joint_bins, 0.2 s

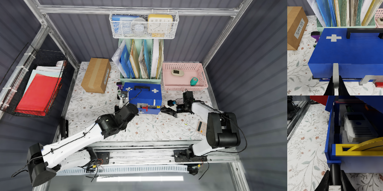R joints 0 98 47 -31 -65 -79, 281 -149 82, 8 91 -41, 100 -9 -2, 17. L joints -56 76 59 -31 -41 -34, 285 81 205, 82 -6 -57, -8 -100 0, 8. Camera 1 1 850, 46 -2 -89, -3 -100 1

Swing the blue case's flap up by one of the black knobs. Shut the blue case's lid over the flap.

128 128 128 129 128 129 38 126 127 120 133 126 126 11
